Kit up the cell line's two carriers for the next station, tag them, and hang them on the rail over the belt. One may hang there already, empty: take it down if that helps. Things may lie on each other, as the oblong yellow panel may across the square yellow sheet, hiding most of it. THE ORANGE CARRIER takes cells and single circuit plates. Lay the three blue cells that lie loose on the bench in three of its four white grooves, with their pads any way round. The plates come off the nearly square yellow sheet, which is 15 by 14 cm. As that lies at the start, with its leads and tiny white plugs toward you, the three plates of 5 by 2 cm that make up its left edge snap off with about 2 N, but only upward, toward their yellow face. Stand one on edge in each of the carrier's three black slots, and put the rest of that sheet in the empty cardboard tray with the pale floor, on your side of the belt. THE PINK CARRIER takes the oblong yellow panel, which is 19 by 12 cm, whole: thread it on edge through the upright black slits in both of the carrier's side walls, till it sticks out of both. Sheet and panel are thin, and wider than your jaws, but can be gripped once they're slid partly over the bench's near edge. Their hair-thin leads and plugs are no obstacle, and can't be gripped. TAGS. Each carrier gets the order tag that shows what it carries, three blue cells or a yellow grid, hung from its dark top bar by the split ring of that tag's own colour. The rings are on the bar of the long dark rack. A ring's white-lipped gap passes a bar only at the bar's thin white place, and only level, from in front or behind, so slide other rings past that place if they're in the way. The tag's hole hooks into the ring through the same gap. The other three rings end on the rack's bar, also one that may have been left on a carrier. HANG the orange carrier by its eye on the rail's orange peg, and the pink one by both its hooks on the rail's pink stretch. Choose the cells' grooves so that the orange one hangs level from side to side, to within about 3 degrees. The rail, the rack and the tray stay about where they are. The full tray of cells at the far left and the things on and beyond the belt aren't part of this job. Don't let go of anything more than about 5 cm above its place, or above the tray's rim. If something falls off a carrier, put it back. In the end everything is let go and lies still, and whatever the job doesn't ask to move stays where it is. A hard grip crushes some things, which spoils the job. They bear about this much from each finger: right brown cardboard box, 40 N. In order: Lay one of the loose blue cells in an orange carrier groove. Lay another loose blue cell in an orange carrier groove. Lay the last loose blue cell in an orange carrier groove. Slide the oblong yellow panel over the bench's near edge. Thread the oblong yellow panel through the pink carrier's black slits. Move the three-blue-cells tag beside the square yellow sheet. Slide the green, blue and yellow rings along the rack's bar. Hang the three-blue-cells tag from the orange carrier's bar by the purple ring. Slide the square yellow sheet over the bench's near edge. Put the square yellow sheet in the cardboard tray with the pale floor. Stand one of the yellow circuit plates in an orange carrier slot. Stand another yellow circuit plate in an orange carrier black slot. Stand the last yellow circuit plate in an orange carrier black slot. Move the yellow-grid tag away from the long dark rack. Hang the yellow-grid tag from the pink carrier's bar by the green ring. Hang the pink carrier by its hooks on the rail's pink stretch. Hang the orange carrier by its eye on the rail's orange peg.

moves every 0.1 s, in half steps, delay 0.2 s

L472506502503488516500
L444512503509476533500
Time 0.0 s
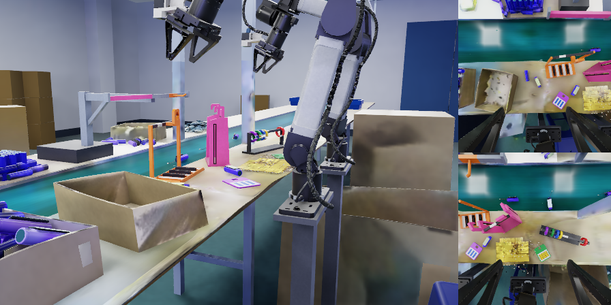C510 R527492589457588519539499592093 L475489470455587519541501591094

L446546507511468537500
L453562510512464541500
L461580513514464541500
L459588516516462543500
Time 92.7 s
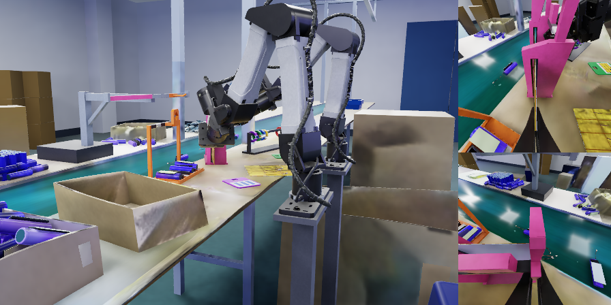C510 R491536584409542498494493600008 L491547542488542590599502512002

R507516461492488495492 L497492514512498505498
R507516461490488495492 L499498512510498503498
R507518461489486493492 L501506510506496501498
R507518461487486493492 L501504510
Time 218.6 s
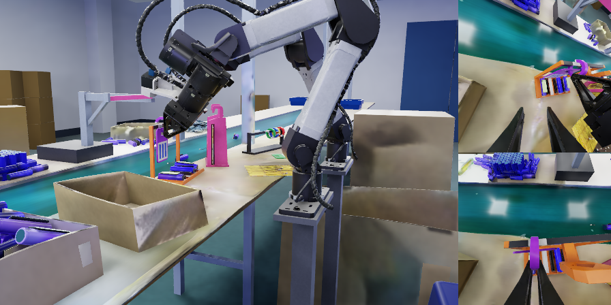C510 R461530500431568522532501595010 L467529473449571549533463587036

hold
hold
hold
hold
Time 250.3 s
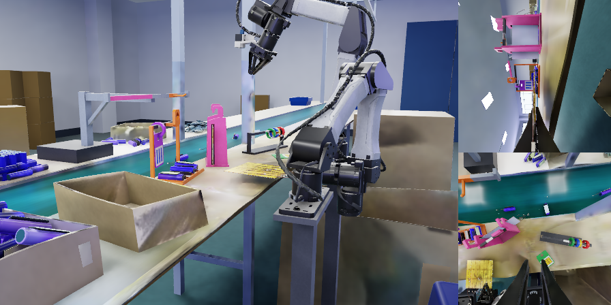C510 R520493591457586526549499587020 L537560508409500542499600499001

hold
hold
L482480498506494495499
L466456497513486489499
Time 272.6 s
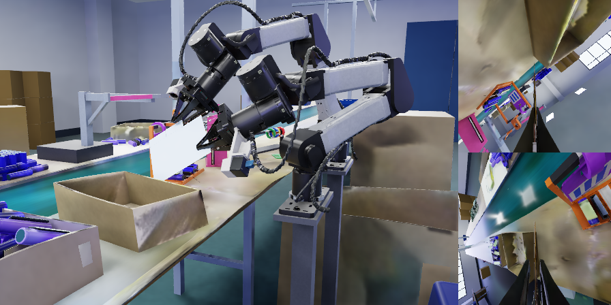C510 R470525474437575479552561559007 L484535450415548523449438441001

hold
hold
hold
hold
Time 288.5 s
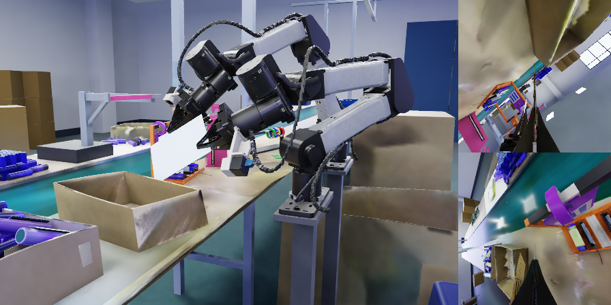C510 R466531491427568489543557570001 L484534451415547523449438441001

R514492593583490553500
R508518612582496545500
R508526612569500534500
R509526604557502527500
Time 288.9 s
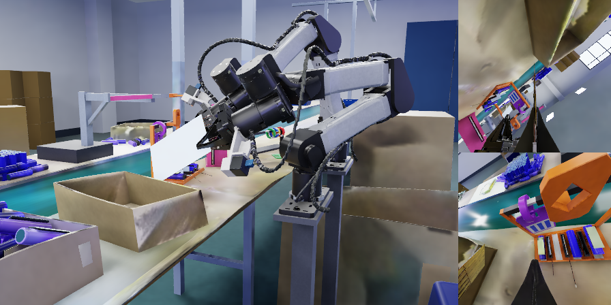C510 R475542503418557507525525594001 L484534451415547523449438441001

R485510582538504523500
R465506563524506520500
R451502540512506519500
R454502530503508516500
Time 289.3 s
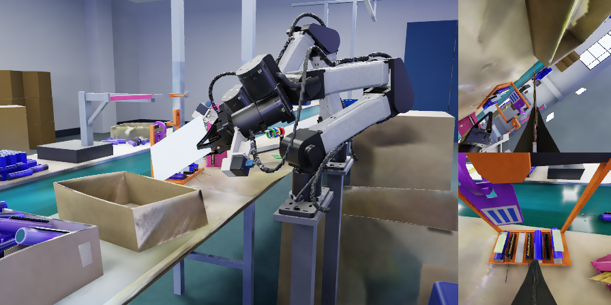C510 R477552517416551520523500597001 L484535451415548523449438441001

R468502519499506514500
R479510514501504508500
R489510513500504504500
R495508510
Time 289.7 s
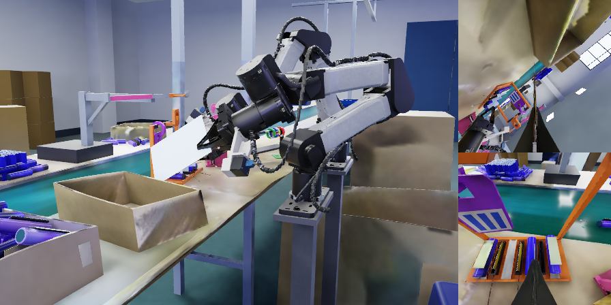C510 R472554520414546523525499597001 L485535451415548523449438441001

R497508510
R499508510
R499508510
R499508510
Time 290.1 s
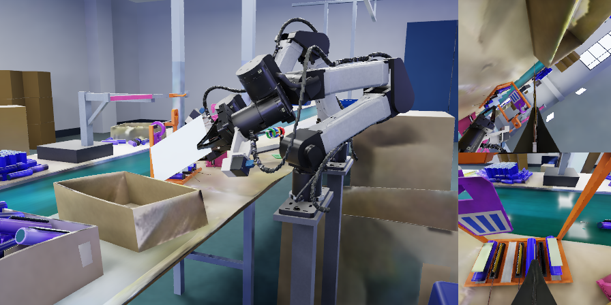C510 R472554520414545523525499597001 L485535451415548523449438441001

R499508510
R499508510
R501508510
R503508508
R505508506
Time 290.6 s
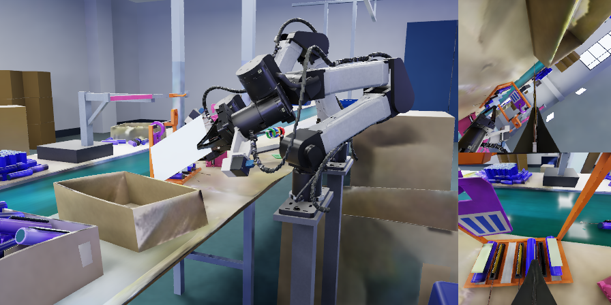C510 R471554520414545523526500597001 L485535451415548523449438441001

R505506506
R505506506
R505506506
R505506506
R505506506
R505506506
R505506506
R504506504
R501506506502498498500
R497504506502494500500
R495506508502494500500
R497506508502494500500
R496508504502492498500
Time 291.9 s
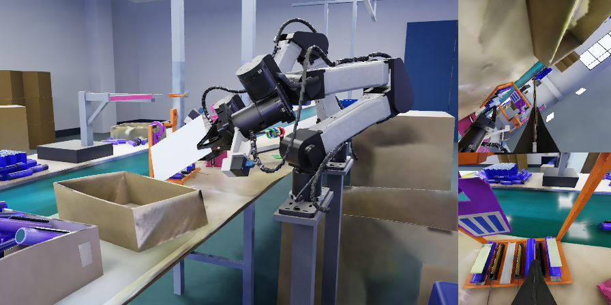C510 R470554522413545523525500597001 L485535451415548523449438441001

R496508502502492498500
R496510504502492498500
R499510506502494498500
R500510502
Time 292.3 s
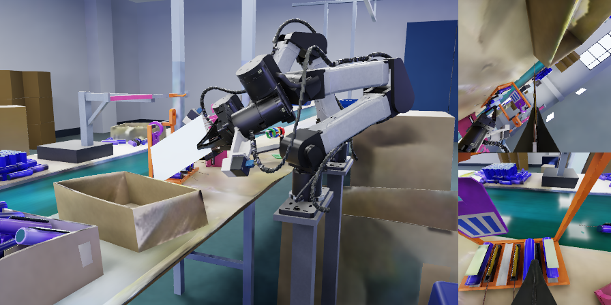C510 R469555524413545522524499597001 L485535451415548523449438441001

R502510500
R504510498
R506510497
R506510497
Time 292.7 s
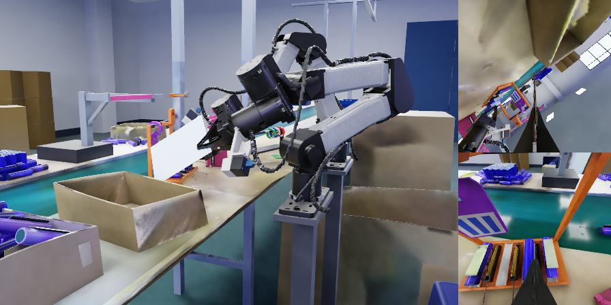C510 R469555525413545521523499597001 L485535451415548523449438441001

R504510498
R504510498
R504510498
R504510498
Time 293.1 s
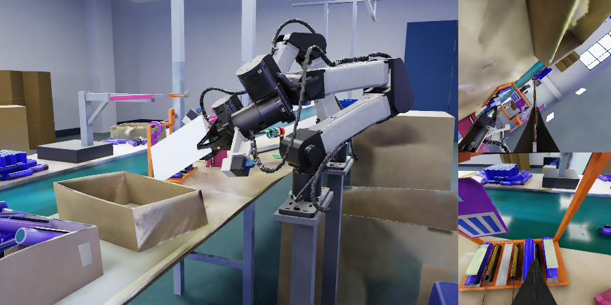C510 R469555525413544521523499597001 L485535451415548523449438441001

R504510498
R504510498
R504510498
R504510498
R504510498
R504508498
R500510498500496498500
R498510498500492496500
R494510503500492496500
R494510505500492496500
R493508509502494496500
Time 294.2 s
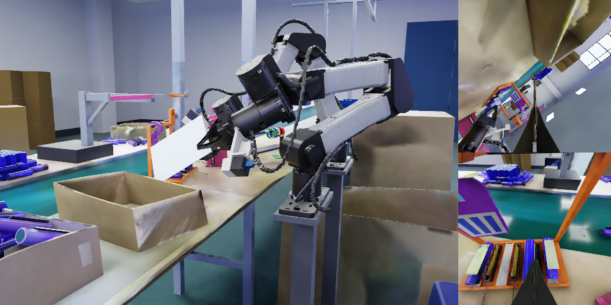C510 R468555525412544519521499598001 L485535451415548523449438441001

R495510510
R497510508
R499508506
R500508504
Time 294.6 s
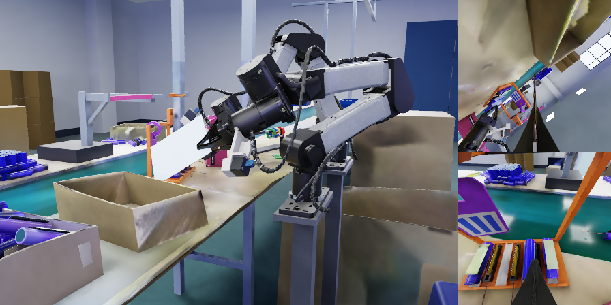C510 R467555526412544516518499598001 L485535451415548523449438441001

R502508504
R502508504
R502508504
R502508504
R502508504
R502508502
R502508504
R502508504
R502508504
R502508504
R503508508500502498500
R503508514500504498500
R503508514
R503508512
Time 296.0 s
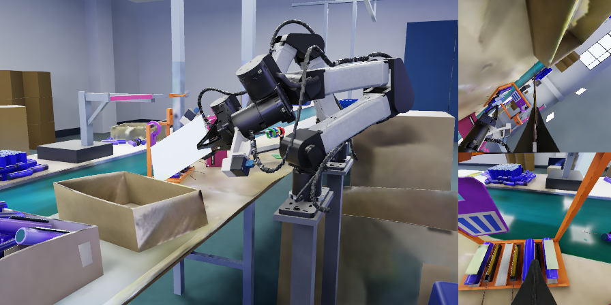C510 R467555526412544516517500598001 L485535451415548523449438441001

R503508512502504496500
R503508512502504496500
R503508512502504496500
R505508512502504496500
R505508512502504496500
R505508512502504496500
R505508510502504496500
R505508512502504496500
R505508512502504496500
R505508512502504496500
R505508512502504496500
R503510514502506496500
R504512518502506496500
R502516518504506496500
R500520520503508494500
R498522518503508494500
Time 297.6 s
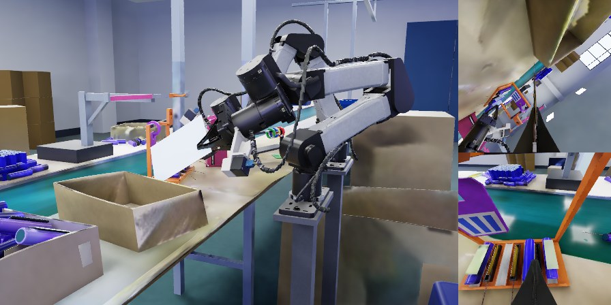C510 R467555526411544516517500598001 L485535451415548523449438441001

R497528516503506492500
R497530516505506492500
R497534514505506490500
R501534512505506488500
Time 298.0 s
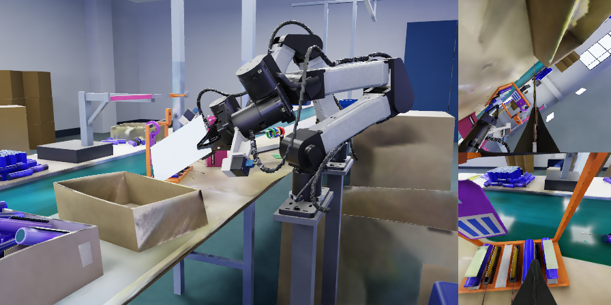C510 R465555527411542517519501598001 L485535451415548523449438441001

R505534510505504488500
R509534509505502488500
R511534509505502488500
R511534509505502488500
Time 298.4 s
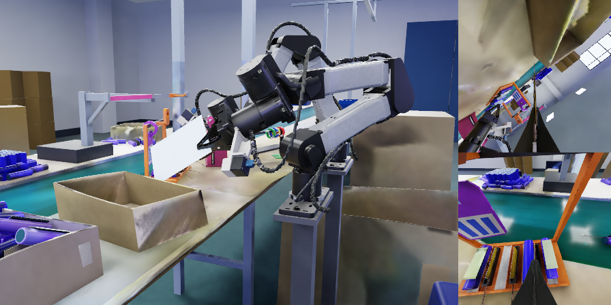C510 R464555528411541518520501598001 L485535451415548523449438441001

R511534507503502486500
R511534507503502486500
R511534509503502486500
R511534507505502486514
R511534507505502486509
R511530507503502488505
R503508494
R503508494
R505508494
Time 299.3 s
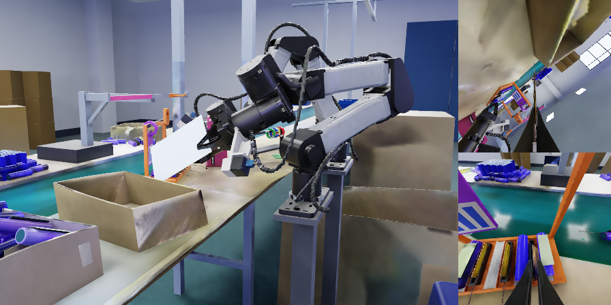C510 R465558530413545520521498598009 L485535451415548523449438441001

R503506494
R503506494
R504508496
R505506494
R503506494
R506508495
R504506496
R503506494
R503506494
R505506494
R505508494
R504508496
R504506496
R505506494
R506506495
R506506497
R506506499
R506506499
R506506501
R506506503500500496500
R506506503
R506506503
R506506503
R506508503
R506506503
R506506503
R506506503
R506506503
R506506503
R506506503
R506506503
R506506503
R506506503
R506506503
R506506501
R506508503
R506510505
R506510505500502496495
R506510505500502496495
R506510505
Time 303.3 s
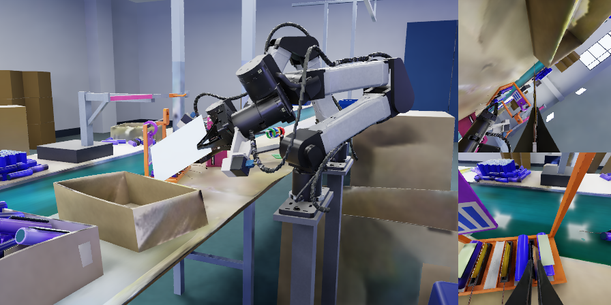C510 R465558530413545520521498598004 L485535451415548523449438441001

R506510505
R506510505
R506510505
R506510505
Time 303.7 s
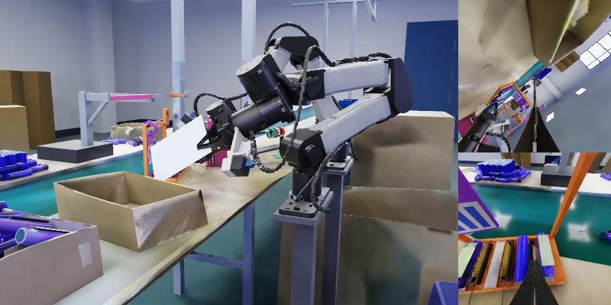C510 R465558530413545520521498598003 L485535451415548523449438441001

R506510505
R506510505
R506510505
R506510505
R506510505
R506510503
R506510505
R506510505
R506510503
R506510505
R506510505
R506510503
R506506503
R506502501
R504500500500500498500
R504496498
R502494496
R502490496500500500500
R501486494498500502500
R501484492
R501478492
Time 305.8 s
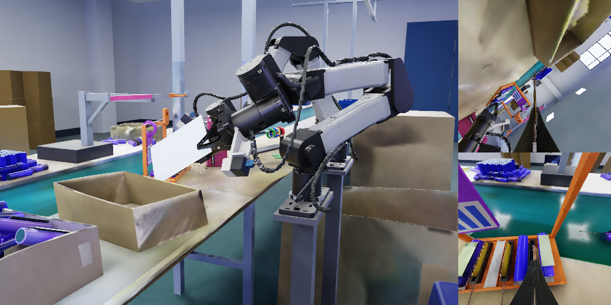C510 R465558530413546520521498598002 L485535451415548523449438441001

R501472492497500506500
R501464492497500508500
R501458492497498508500
R501450492495498510500
R499444490495498512500
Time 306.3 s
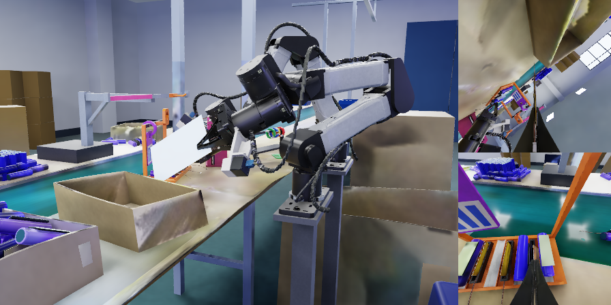C510 R465558530414546520521497598002 L485535451415548523449438441001

R497444490493500515500
R493444489493500517500
R491444487494500519500
R489444487494498519500
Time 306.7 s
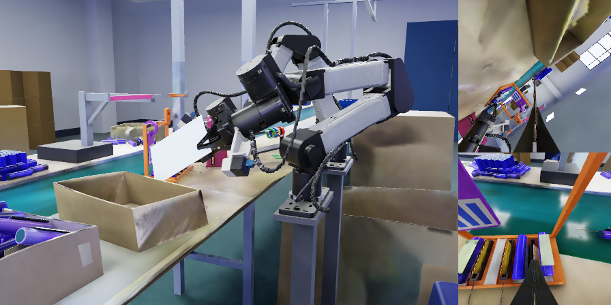C510 R466558530415548520521496598002 L485535451415548523449438441001

R489444487494498519500
R491444487494500519500
R489448487493500517500
R485448489493500517500
R481450492494500519500
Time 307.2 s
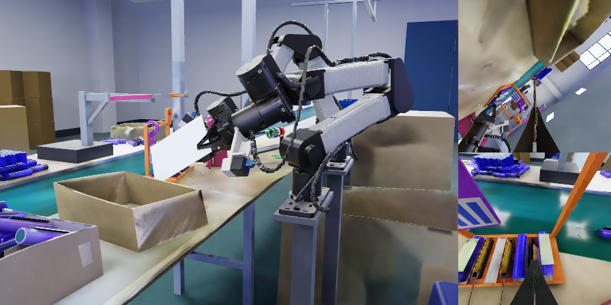C510 R467558531415549520521496598002 L485535451415548523449438441001

R481452492494500519500
R481460492495500516500
R483470491495500514500
R487480493497500510500
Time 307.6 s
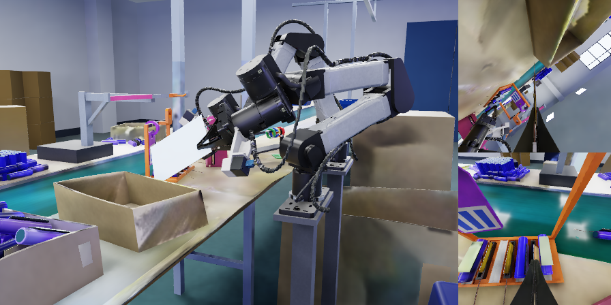C510 R467555531414546520522498598002 L485535451415548523449438441001

R491484493497498506500
R494492495
R496496496
R496496496
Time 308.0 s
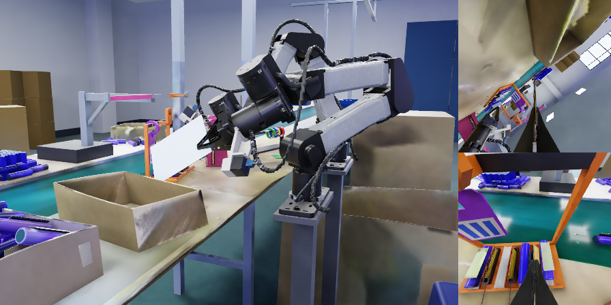C510 R465552530412543520522500598002 L485535451415548523449438441001

R498498496
R498498496
R498498496
hold
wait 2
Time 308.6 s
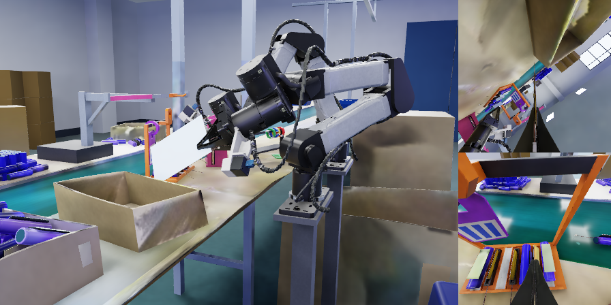C510 R465552530411542519522501598002 L485535451415548523449438441001

hold
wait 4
R502506498494498497500
R501508494486496495500
R500506496482496496500
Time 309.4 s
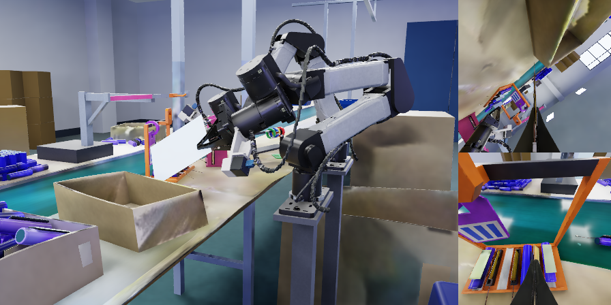C510 R465552529412543518521501598002 L485535451415548523449438441001

R498504500480498498500
R497504506484500499500
R495502512486502501500
R497508512490502501500
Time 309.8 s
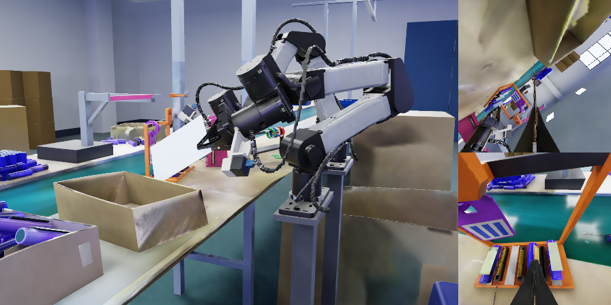C510 R465552528412545512518509598002 L485535451415548523449438441001

R497512508494502501500
R499518506
R501524506498502498500
R501524506
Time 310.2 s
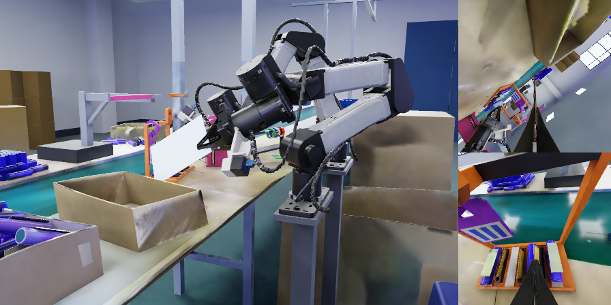C510 R464552528412545511519513597002 L485535451415548523449438441001

R503526508
R503526508
R503526508
R503526508
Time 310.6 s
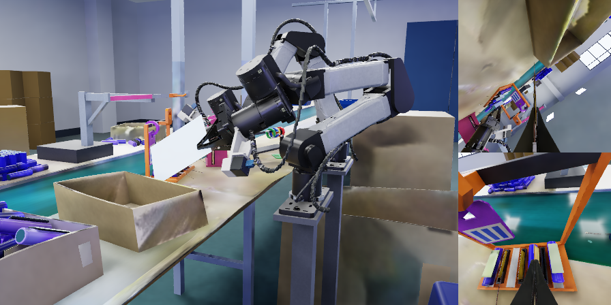C510 R464552528411545511519514597002 L485535451415548523449438441001

R503526508
R503526508
R505524508
R505514506
R504506502
hold
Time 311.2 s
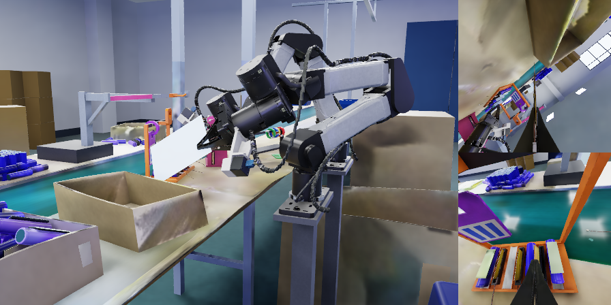C510 R464555529412546511520513597002 L485535451415548523449438441001

hold
R502502504
R503502508
R501502508
R500500504
hold
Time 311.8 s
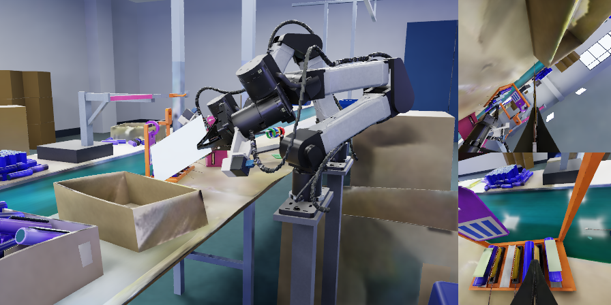C510 R465555530412547512520513597002 L485535451415548523449438441001

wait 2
R500502500
R500504500502500498500
R500508500
R498510500
R498510500
R498506500
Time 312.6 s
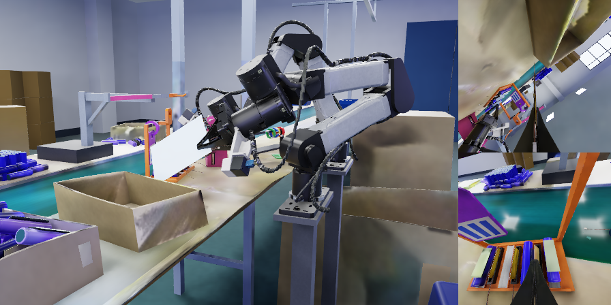C510 R465556530412547512520513597002 L485535451415548523449438441001

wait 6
R498496500
R498496500
R498496500
R498496500
R498496500
R500502502502500498508
R502506502502500496508
R502496502502500496506
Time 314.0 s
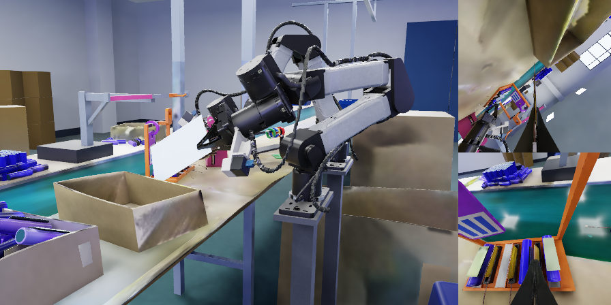C510 R465557530413547512520513597003 L485535451415548523449438441001

R502486502
R502476502
R502466502
R498452500500500502500
